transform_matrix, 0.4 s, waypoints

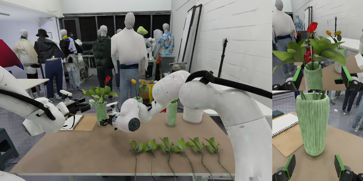R 601 181 82, 75 56 -34, 60 -80 -1, 83. L 551 271 241, 80 -59 6, -59 -81 0, 82. Camera -304 -32 606, 94 1 -33, 1 -100 -1
right matrix: 0.278 0.599 0.751 0.601 0.200 -0.801 0.565 0.181 0.939 -0.007 -0.343 0.082; gripper: 0.083
left matrix: -0.051 -0.592 0.804 0.551 0.040 -0.806 -0.591 0.271 0.998 0.002 0.065 0.241; gripper: 0.082

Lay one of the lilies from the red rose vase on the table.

right matrix: 0.281 0.600 0.749 0.673 0.204 -0.800 0.564 0.240 0.938 -0.005 -0.347 0.046
left matrix: -0.052 -0.592 0.804 0.551 0.040 -0.806 -0.591 0.271 0.998 0.001 0.065 0.241; gripper: 0.083
